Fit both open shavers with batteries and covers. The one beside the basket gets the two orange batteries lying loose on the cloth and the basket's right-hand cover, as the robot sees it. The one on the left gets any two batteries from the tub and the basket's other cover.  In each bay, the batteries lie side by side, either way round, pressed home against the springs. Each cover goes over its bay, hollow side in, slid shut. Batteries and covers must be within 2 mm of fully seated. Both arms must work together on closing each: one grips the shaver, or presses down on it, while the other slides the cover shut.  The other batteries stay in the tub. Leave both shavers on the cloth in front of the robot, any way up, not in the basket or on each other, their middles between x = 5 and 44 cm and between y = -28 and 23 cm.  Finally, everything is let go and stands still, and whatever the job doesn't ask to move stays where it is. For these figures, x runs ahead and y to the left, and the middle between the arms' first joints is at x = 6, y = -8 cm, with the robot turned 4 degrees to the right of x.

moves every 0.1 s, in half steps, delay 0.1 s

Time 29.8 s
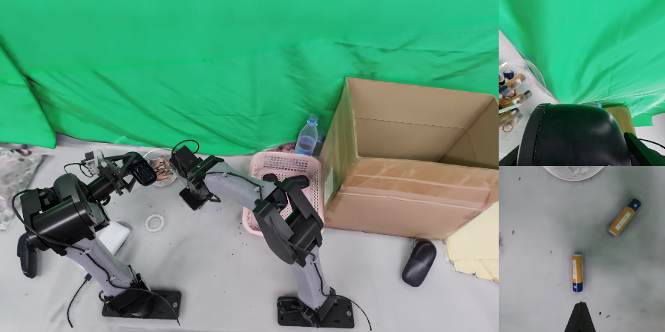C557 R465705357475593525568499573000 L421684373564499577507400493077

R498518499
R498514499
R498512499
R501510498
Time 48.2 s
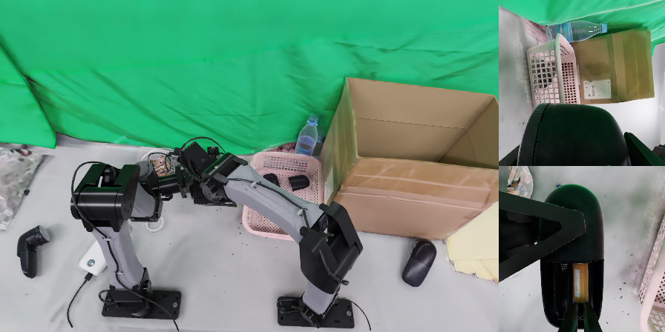C557 R481683348484592535598512513008 L478690365596500528502400491077

R502524501493500495500
R502524501493500495500
R500524500493500495500
R502524501493500495500
R502524501493500495500
R502524501495500497500
R502524501495500497500
R504506498493500495500
R507486497493500495500
R510466497493500495500
R512450496495500497500
R505452506 L469500502500490500490
R500458514499500494500 L439500510500478500490
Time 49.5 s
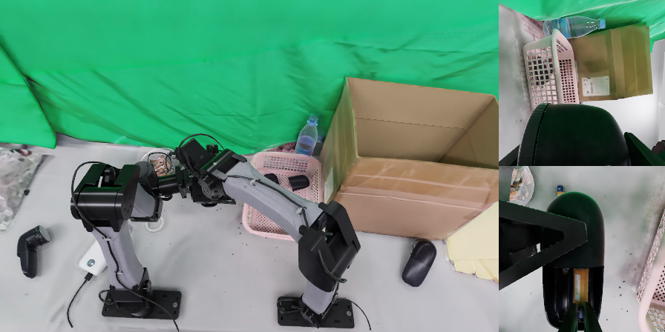C557 R481681348485593534598512513008 L478689364597499525501400490077

R495470521500498493500 L416498511499470502490
R486492534500498490500 L401500511497464500490
R481504548502498487500 L404502508497464500490
R474510560505498486500 L405508506494464501490
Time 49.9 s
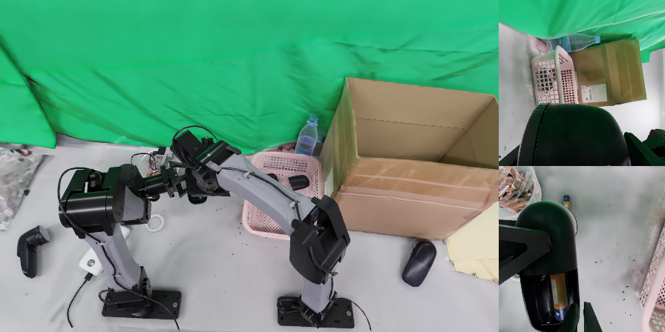C557 R477680352485593534599511513008 L466686365593498536503401488077

R486502547506498487500 L430512505493472500490
R488502545508498489500 L431510507493472500490
R483500552511498488500 L424514510491470499490
R472506566513498489500 L406514512490464497490
